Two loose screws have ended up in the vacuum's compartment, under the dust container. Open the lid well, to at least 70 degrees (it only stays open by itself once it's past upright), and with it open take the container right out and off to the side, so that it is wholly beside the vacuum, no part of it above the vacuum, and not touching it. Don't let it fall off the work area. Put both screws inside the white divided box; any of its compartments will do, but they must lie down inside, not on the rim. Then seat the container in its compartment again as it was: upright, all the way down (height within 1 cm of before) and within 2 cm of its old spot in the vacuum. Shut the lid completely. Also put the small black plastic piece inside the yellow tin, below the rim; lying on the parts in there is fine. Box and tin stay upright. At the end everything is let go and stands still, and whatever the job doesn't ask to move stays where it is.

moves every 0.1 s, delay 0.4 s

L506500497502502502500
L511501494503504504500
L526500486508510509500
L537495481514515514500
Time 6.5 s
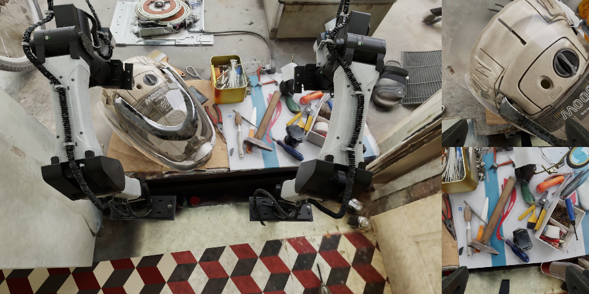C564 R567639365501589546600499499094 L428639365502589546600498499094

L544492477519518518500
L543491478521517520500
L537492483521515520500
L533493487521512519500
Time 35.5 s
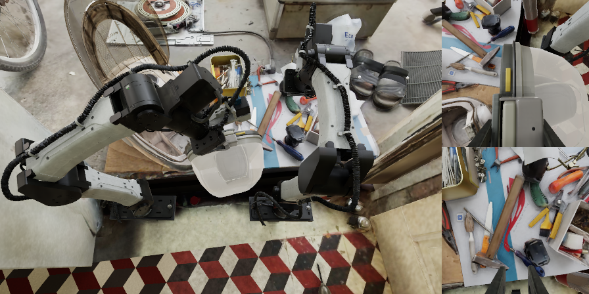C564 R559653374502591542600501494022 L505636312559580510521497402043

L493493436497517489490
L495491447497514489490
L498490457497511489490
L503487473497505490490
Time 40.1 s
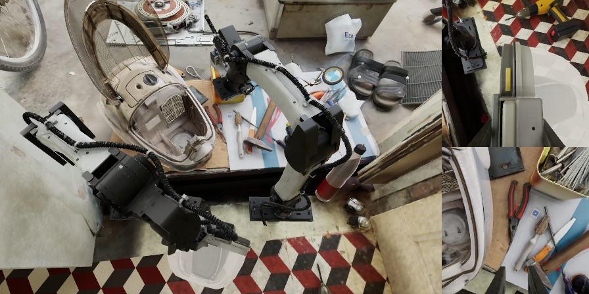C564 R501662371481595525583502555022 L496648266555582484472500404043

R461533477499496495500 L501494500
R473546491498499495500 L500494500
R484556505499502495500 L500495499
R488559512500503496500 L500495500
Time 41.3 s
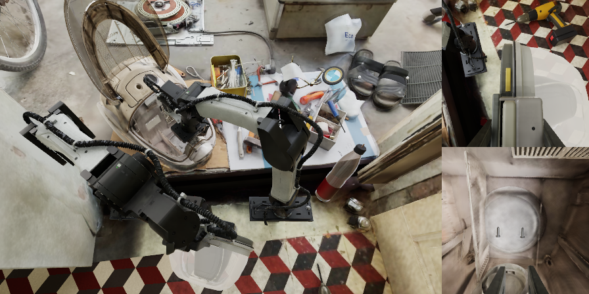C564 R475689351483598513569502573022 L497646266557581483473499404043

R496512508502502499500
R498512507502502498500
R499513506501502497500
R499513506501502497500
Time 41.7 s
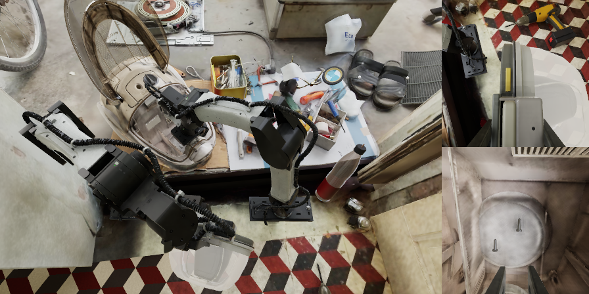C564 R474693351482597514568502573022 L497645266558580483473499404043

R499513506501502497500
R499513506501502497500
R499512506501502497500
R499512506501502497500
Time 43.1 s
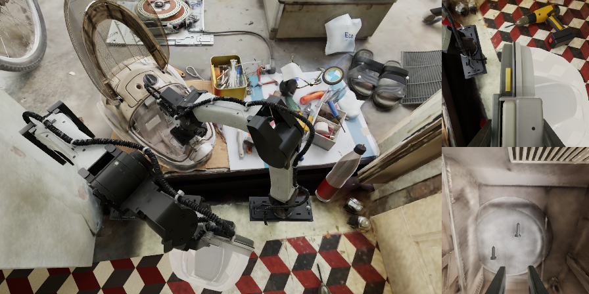C564 R473695352482597515569502572022 L497645266558580482473498404043

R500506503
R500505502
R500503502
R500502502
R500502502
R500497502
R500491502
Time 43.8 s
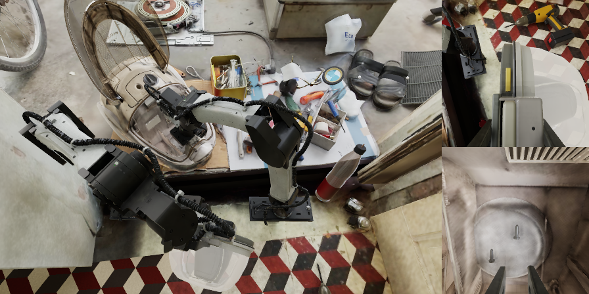C564 R473696353483597515569501572022 L497645266558580482473498404043

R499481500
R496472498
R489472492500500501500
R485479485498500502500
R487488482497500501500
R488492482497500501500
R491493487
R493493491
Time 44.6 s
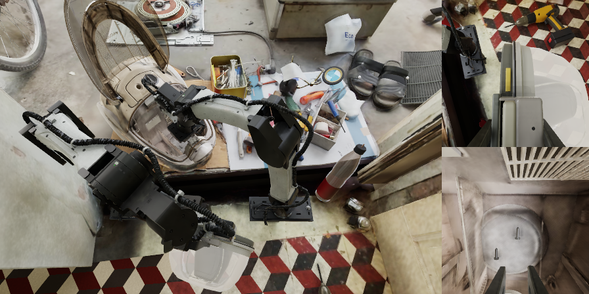C564 R470691353481597516570502571022 L497645266558580482473498404043

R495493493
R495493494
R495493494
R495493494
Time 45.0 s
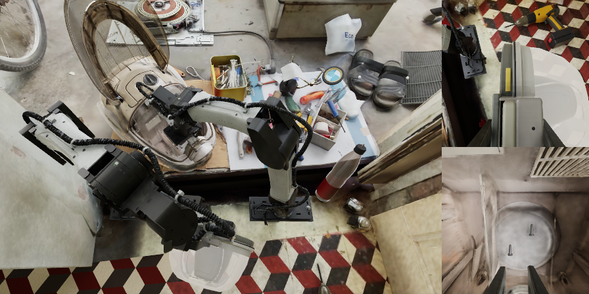C564 R469690350481597515571503571022 L497645266558580482473498404043

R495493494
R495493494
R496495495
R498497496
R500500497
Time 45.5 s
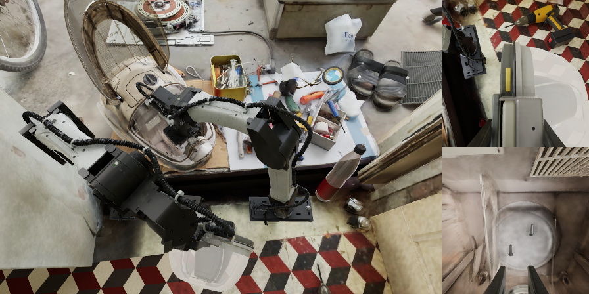C564 R469690350481597515571503570022 L497645266558580482473498404043

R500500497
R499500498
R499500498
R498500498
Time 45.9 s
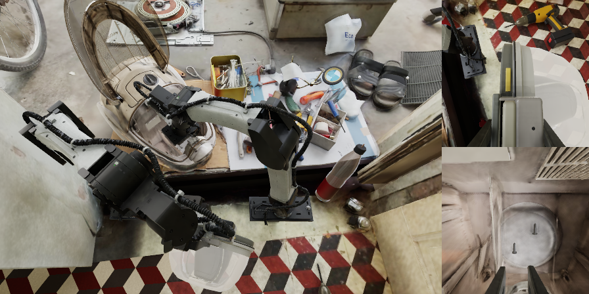C564 R468689349481597515571503571022 L497645266558580482473498404043

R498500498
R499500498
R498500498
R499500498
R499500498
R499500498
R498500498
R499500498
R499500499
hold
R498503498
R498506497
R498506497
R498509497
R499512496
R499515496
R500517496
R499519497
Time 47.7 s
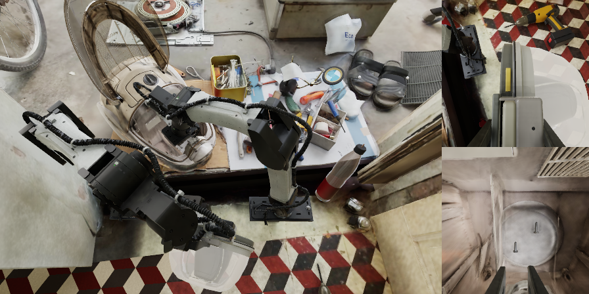C564 R468689349481597514571503571022 L497645266558580482473498404043

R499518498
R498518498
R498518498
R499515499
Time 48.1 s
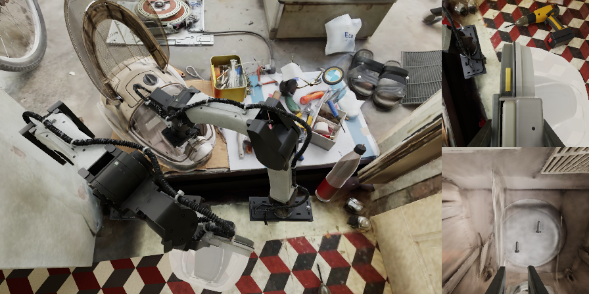C564 R468690348482597514571503571022 L497645266558580482473498404043

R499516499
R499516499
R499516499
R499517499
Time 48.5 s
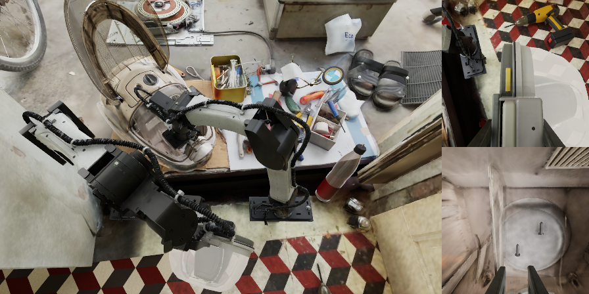C564 R468693347482597514571503571022 L497645266558580482473498404043

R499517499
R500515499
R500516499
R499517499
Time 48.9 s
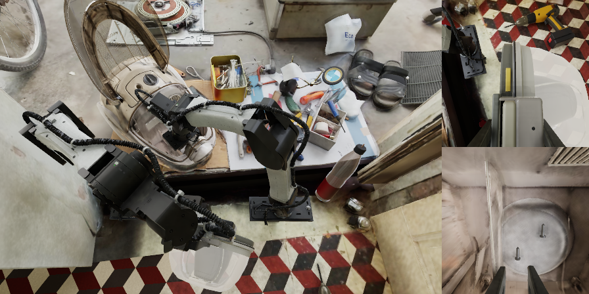C564 R468695348482597514571503571022 L497645266558580482473498404043

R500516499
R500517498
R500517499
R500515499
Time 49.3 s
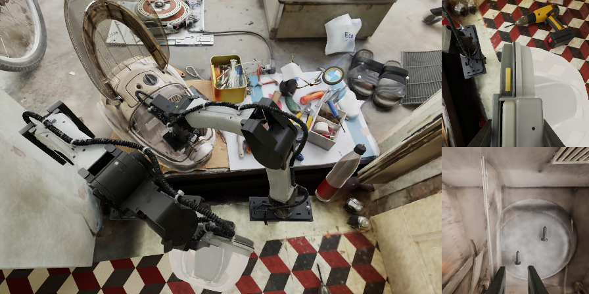C564 R468697348482597514571503571022 L497645266558580482473498404043

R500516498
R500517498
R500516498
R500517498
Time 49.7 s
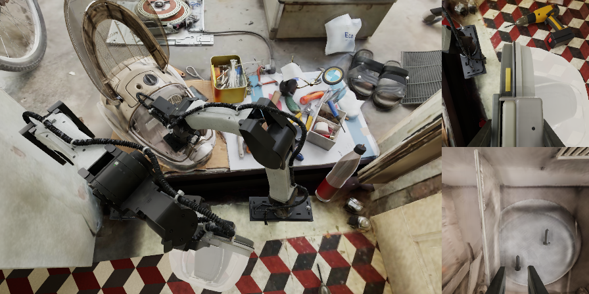C564 R468699348482597514571503571022 L497645266558580482473498404043

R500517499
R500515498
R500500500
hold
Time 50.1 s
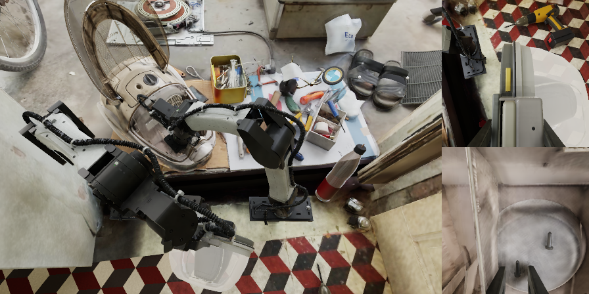C564 R468701348482597514571503571022 L497645266558580482473498404043

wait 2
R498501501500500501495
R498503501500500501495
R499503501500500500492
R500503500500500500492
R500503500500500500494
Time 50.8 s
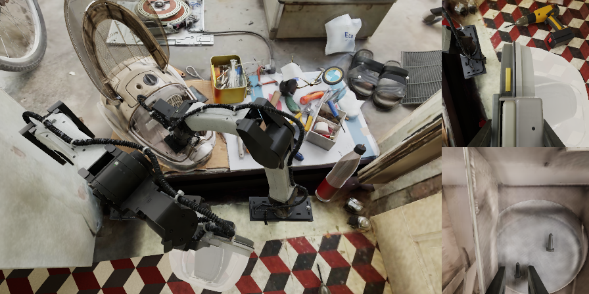C564 R467701348482597514571503571020 L497645266558580482473498404043

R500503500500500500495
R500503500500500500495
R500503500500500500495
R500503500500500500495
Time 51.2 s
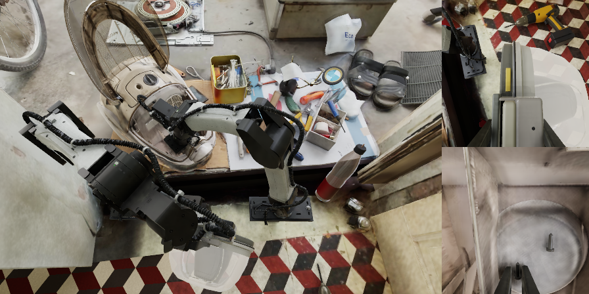C564 R467701348482597514571503571009 L497645266558580482473498404043

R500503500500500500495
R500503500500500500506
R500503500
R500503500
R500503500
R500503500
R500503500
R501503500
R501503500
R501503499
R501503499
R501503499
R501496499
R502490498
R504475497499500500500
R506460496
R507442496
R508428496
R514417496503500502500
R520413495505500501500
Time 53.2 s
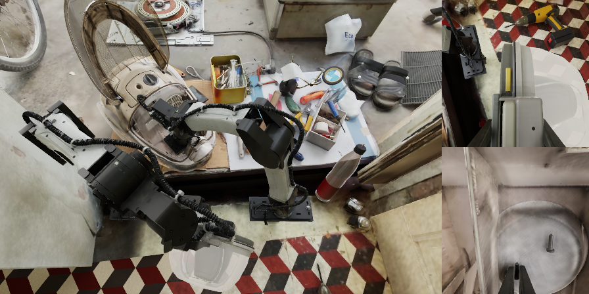C564 R468700348482598513571503571006 L497645266558580482473498404043

R537421507505503499500
R551431520505506498500
R567452537504510497500
R576466548504512497500
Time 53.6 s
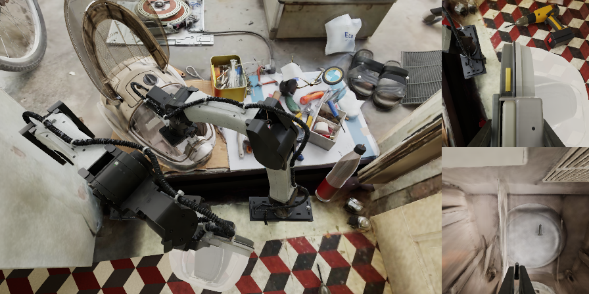C564 R466683348479597515570504571006 L497645266558580482473498404043

R578474548504511497500
R575477544504510498500
R576481534502509499500
R579483528501508499500
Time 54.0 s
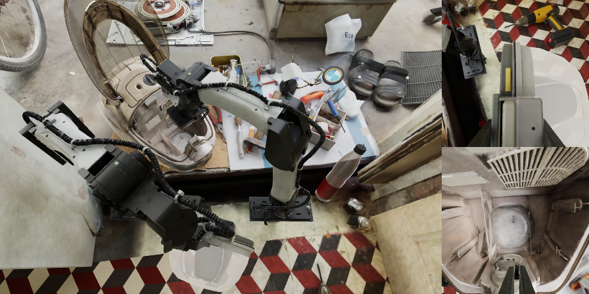C564 R480670360481596520578503562006 L497645266558580482473498404043

R582486516500508499500
R582489507499508499500
R582492497497507500500
R581492492497507500500
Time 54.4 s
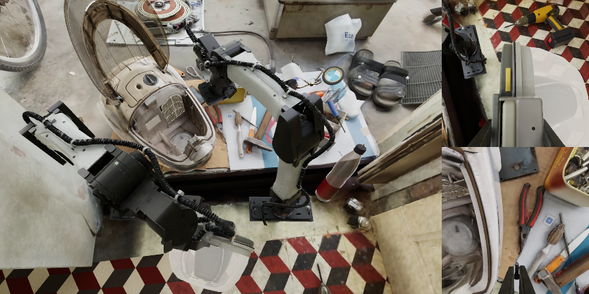C564 R503669378487596524588500548006 L497645266558580482473498404043

R581494488497506500500
R579494486496506500500
R577494486496506500500
R576495486496506500500
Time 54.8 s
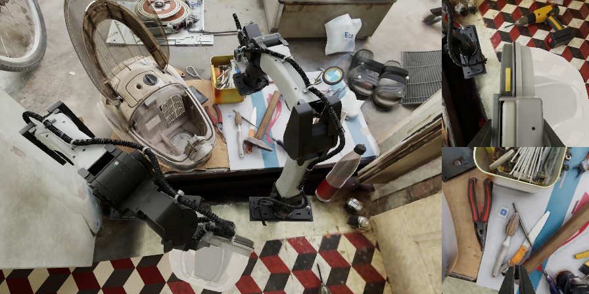C564 R531670385492597523594500533006 L497645266558580482472498404043

R575498487495506500500
R574500490495506500500
R574501494495506500500
R574499495495506500500
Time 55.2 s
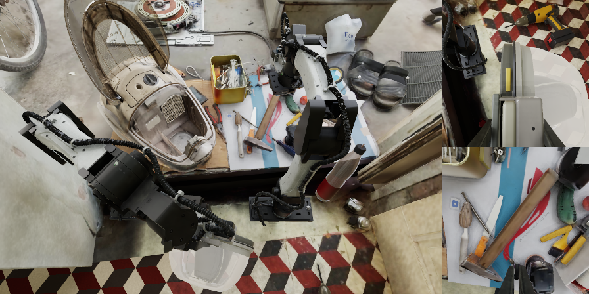C564 R559672385496598521598500519006 L497645266558580482472498404042

R567502494496505500500
R560507493496504500500
R536517491496501501500
R519524493497499501500
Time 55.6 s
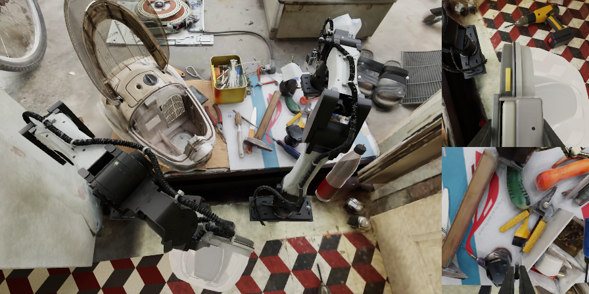C564 R586675385500599517600499506006 L497645266558580482472498404042

R506526496
R502531497
R501524499
R502517501
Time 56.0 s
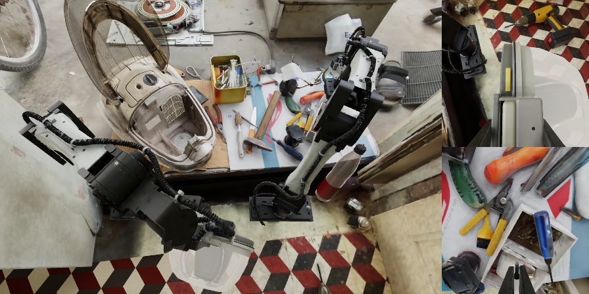C564 R602682384500599513600500499006 L497645266558580482472498404042

R502506502
R502501501
R501499499
R499499496
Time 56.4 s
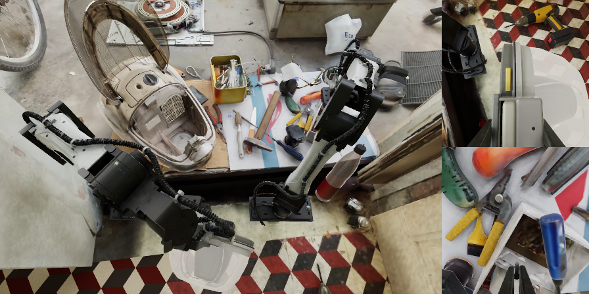C564 R601692383499599511600501500006 L497645266558580482472498404042

R498499495
R498499495
R498498495
R498498495
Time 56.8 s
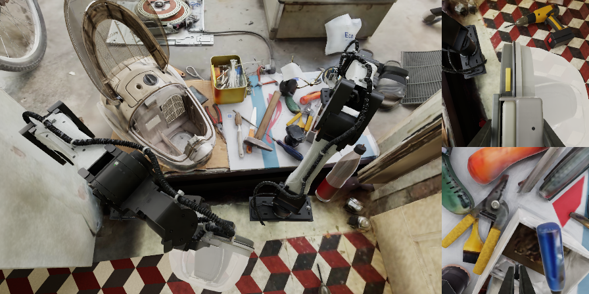C564 R602692385500599514600500500006 L497645266558580482472498404042

R498498495
R498498495
R499498495
R499498497
R499498497
R499498497
R499498496
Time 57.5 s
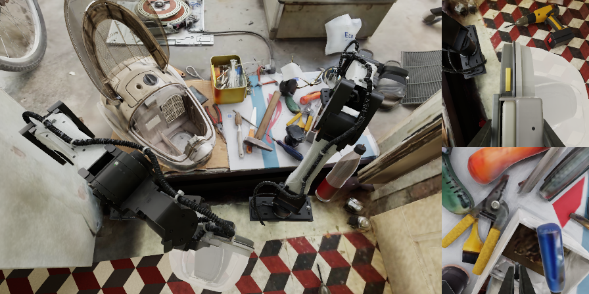C564 R602693385500599514600499501006 L497645266558580482472498404042

R499498497
R499498497
R499498497
R499498496
R499498497
R499498497
R499498497
R499498497
R499498497
R499498497
R499498497
R500498498
R501498499
R501498499
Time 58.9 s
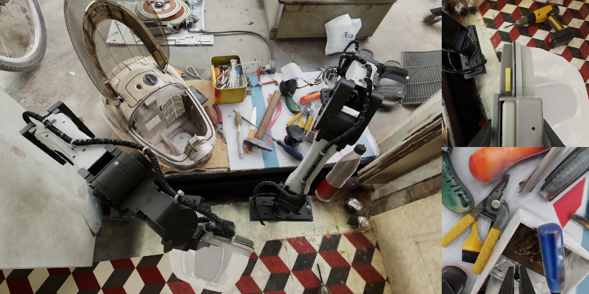C564 R602693384500599513600500502006 L497645266558580482472498404042

R501498500
R500498500
R501502500
R501507500
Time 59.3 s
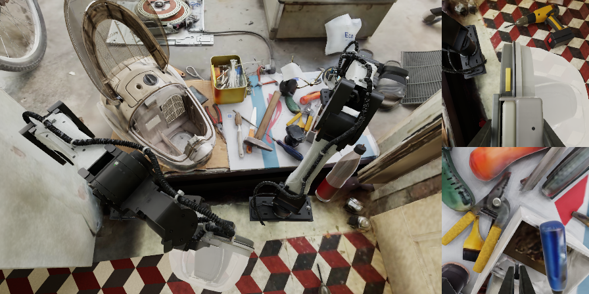C564 R602693384500599512600500502006 L497645266558580482472498404042

R502513500
R503518501
R505517504
R506516506503500498500
R506512507503500498514
R505509507503500499511
R505506507502500499507
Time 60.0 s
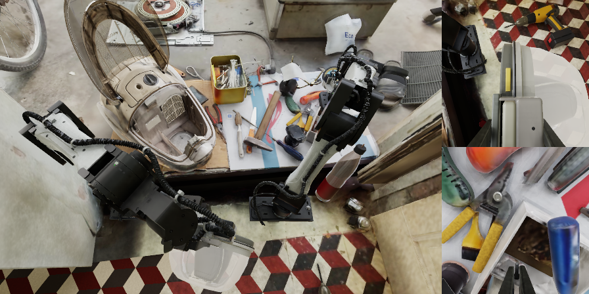C564 R601696382498599510600501501006 L497645266558580482472498404042

R504506506
R504506505
R504505506
R504504506
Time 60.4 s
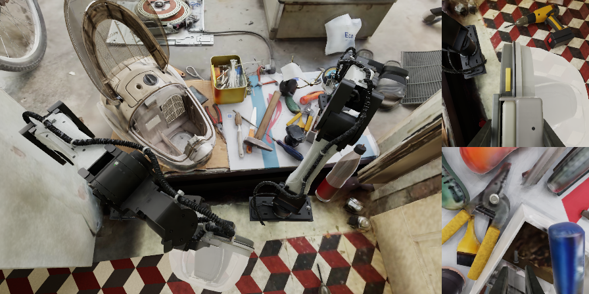C564 R602698382499599512600501502017 L497645266558580482472498404042

R504504506
R504498506
R504491506
R504474506
R504456506
R491445505503498499500
R476443500502497500500
R448455495502493501500
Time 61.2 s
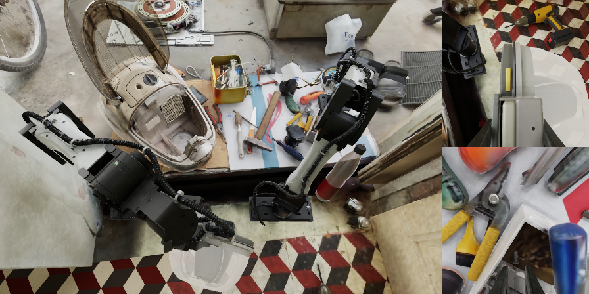C564 R602697382499599511600501502017 L497645266558580482472498404042

R427459497504490501500
R415464498507489501500
R413473495506490502500
R417479495506491502500
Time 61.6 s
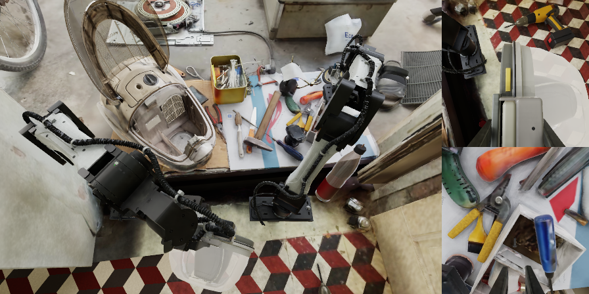C564 R599685384499599511600501505017 L497645266558580482472498404042

R419481497506492503500
R419480498506493503500
R420479498507493503500
R420479497507493503500
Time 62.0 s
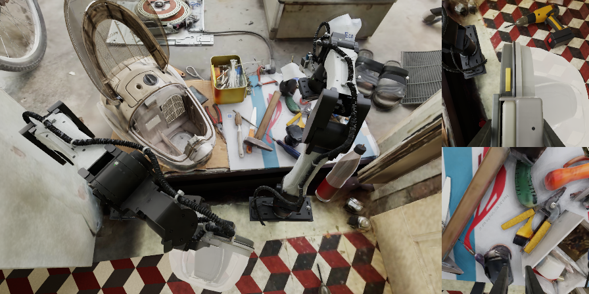C564 R571676383496599516598500522017 L497645266558580482472498404042

R422479497507494502500
R423478497508494502500
R424475499509494502500
R425475497511494503500
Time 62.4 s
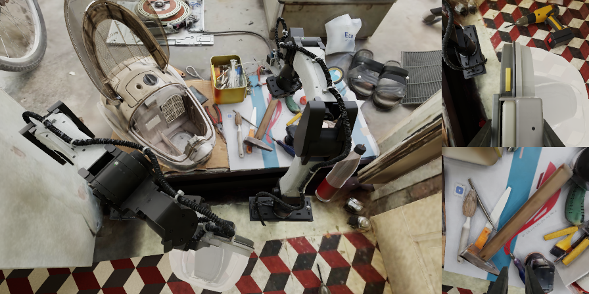C564 R543672382491598518593501537017 L497645266558580482472498404042

R426479494510494503500
R427488487510494503500
R427490484511494504500
R428492479513493505500
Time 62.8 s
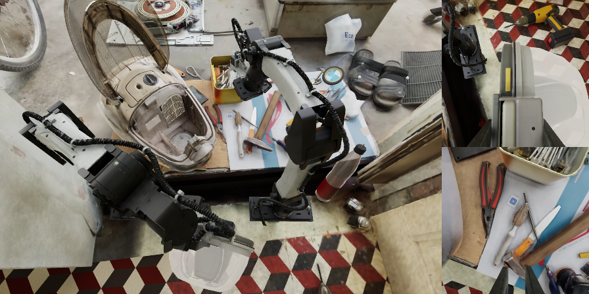C564 R516667377485597520586503551017 L497645266558580482472498404042

R429494476514493507500
R433503476514494508500
R437510477513495508500
R452521491512498508500
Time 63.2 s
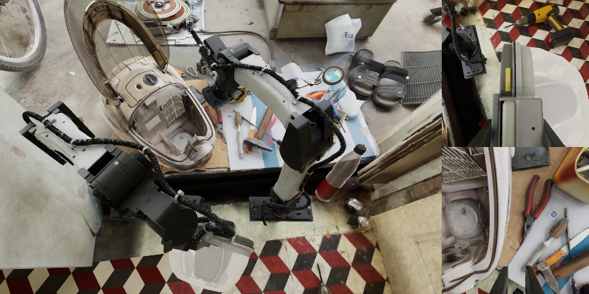C564 R493666366479596521577503563017 L497645266558580482472498404042

R463530504512501508500
R475539514510504507500
R480540520509505507500
R480536521509504507500
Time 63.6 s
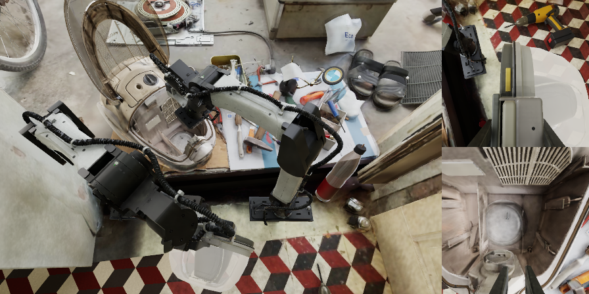C564 R475671352473594523567501574017 L497645266558580482472498404042

R480532521509503507500
R481526519509503507500
R482524518508503507500
R484517517508503506500
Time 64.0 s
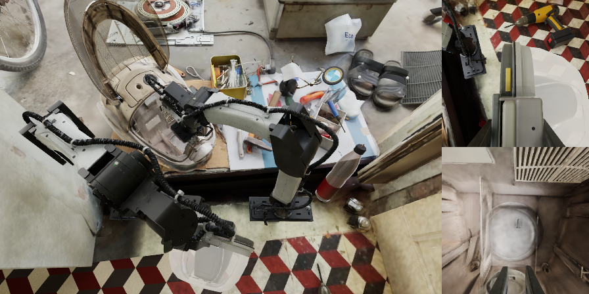C564 R473687352474593524568501573017 L497645266558580482472498404042

R486513516508503506500
R487505514507503506500
R489500513507503505500
R490498512506503504500
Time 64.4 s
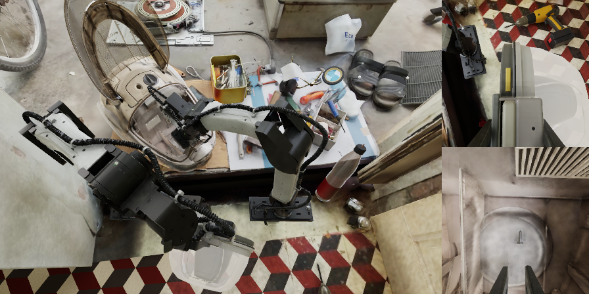C564 R471697353472593525568501573017 L497645266558580482472498404042

R492498511506503503500
R493498510505503503500
R493498510505503503500
R493498510505503503500
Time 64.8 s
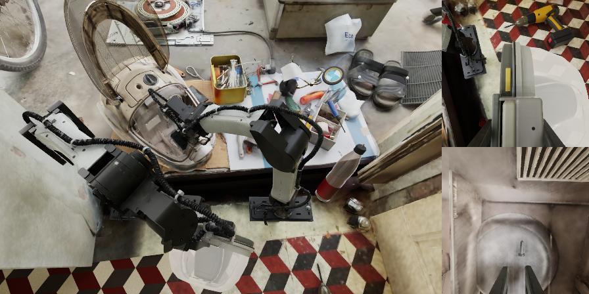C564 R470699354470592526568501573017 L497645266558580482472498404042

R493498510505503503500
R493498510505503503500
R494499509505503503500
R496499507504502502500
R498500504
R499500502
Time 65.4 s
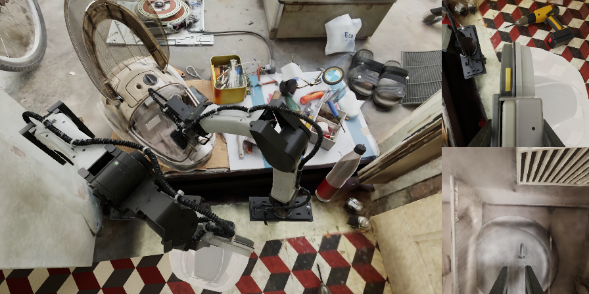C564 R469699355469591528568501573017 L497645266558580482472498404042

hold
hold
hold
R502503500500501500505
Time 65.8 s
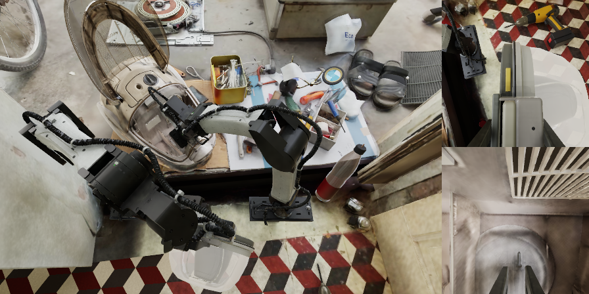C564 R468698357468590531569500572017 L497645266558580482472498404042

R504505500500501500505
R504505500
R503505501
R502505502
R501504502
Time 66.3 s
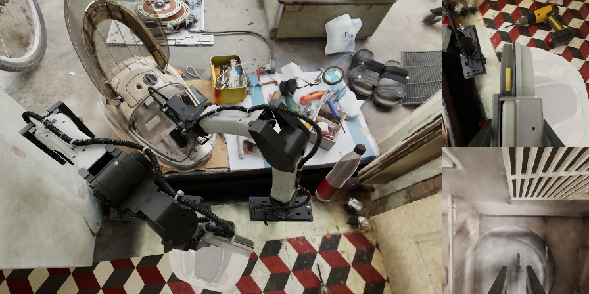C564 R468699357468590531570500572021 L497645266558580482472498404042

R501505502
R500500500
R500500500
hold
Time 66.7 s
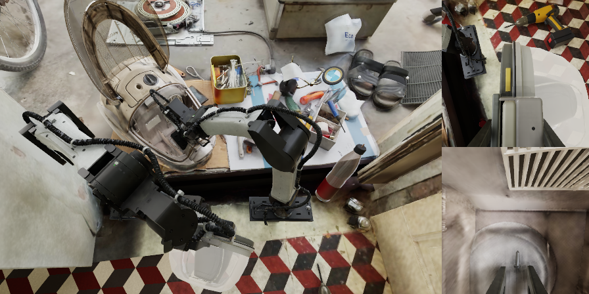C564 R469701356469590531570500572021 L497645266558580482472498404042

hold
R500502500500500500495
R500503500500500500495
R501503500500500500492
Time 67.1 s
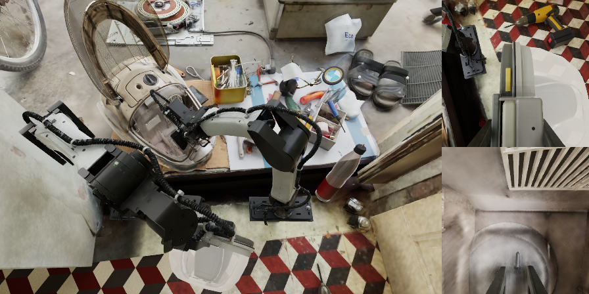C564 R469701356468590531570500571021 L497645266558580482472498404042

R501503500500500499493
R502503499500500499494
R502503499500500499495
R502503499499500499495
R502503499499500499495
